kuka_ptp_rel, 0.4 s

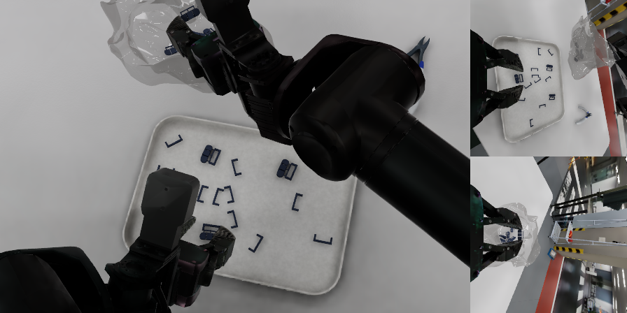R joints -48 -10 56 -77 -51 33 -23, 634 114 155, 74 45 -50, 52 -85 1, 27. L joints 3 24 -19 -129 55 71 41, 374 97 46, 56 -19 -81, -31 -95 1, 36. Camera 152 -6 852, 37 8 -92, 3 -100 -7

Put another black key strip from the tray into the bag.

R: PTP_REL {A1 -1.23, A2 1.48, A3 1.72, A4 4.35, A5 -0.61, A6 -3.75, A7 -0.35}
R: GRIP(16.5)
L: PTP_REL {A1 1.02, A2 -2.28, A3 -0.92, A4 1.06, A5 1.85, A6 -2.78, A7 6.92}
L: GRIP(37.1)
